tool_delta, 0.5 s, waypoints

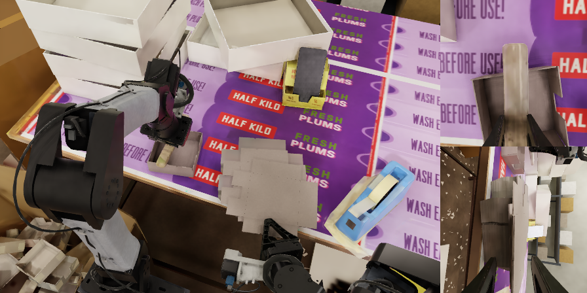R 98 688 292, -20 26 95, 2 -96 26, 40. L -112 690 531, 7 93 37, 95 6 -32, 24. Camera 764, 0 81 59, 100 0 0

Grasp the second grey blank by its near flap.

R500502500498501501501 L489504511498495500489
